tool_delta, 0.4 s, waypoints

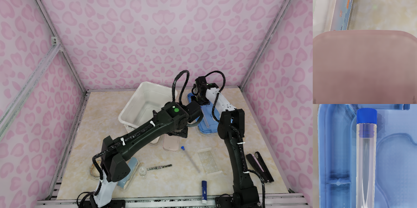R 250 856 694, -5 94 33, 99 0 16, 25. L 65 680 394, -3 93 36, 98 9 -16, 70. Camera 885, -1 77 63, 100 2 0

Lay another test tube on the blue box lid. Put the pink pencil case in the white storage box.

R480455414496500503501 L583427510500504519459
